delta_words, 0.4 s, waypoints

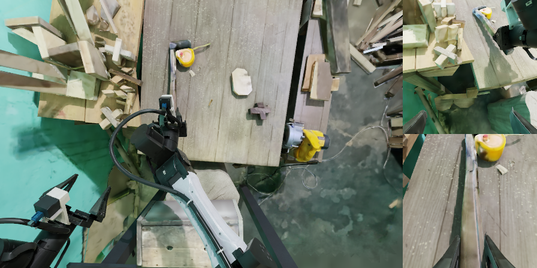R -122 574 51, -3 68 74, 100 4 0, 26. L -316 433 -158, 27 62 74, 94 0 -35, 92. Camera 500, -4 100 -5, 100 4 0

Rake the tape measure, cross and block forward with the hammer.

R left 7 up 8 near 42 cw 12 tipleft 2 close 26 L right 0 tipaway 0 open 1
